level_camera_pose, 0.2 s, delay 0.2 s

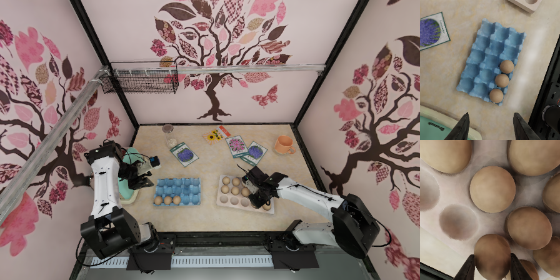R 217 829 301, -6 99 9, 81 0 58, 38. L -267 669 338, 44 88 17, 37 -1 -93, 50. Camera 888, -1 77 64, 100 1 0
R554707325494599509581500558038 L433667335544588517537499407050

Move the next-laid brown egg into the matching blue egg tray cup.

R554695324479594527581501559033 L433667335544588517537499407049
